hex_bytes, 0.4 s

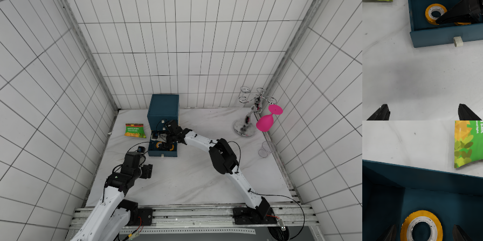R -145 834 509, -73 67 12, -1 -18 98, 65. L -206 766 324, 9 80 59, 99 0 -15, 77. Camera 875, -1 76 64, 100 1 0

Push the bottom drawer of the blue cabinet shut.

8AC8224527566F79A54928769F59A8828B73769567
